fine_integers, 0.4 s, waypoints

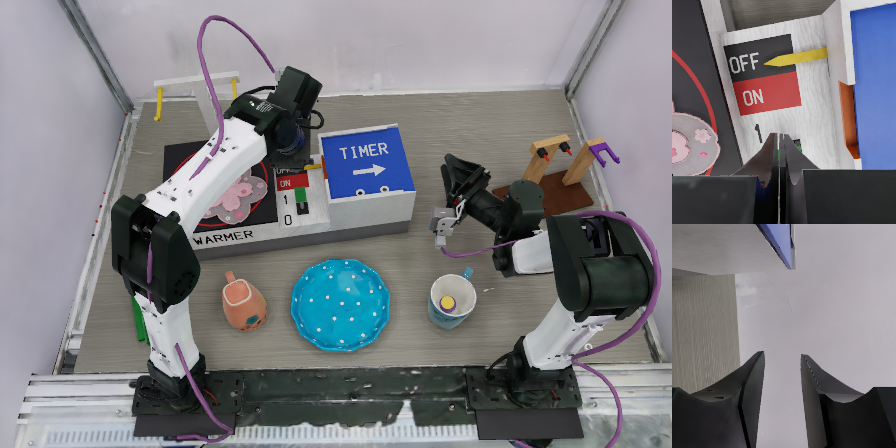R 399 -196 154, 69 72 -4, 10 -5 99, 25. L 397 104 184, 56 -2 -83, -5 -100 -1, 0. Camera -193 7 938, 51 2 -86, -1 -100 -3
39896,-19627,15423,8353,18028,18111,2513,39664,10432,18413,29984,-825,9097,0

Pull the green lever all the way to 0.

38799,-19258,15141,7053,18276,18108,2448,39650,10426,18481,29969,-825,9116,0
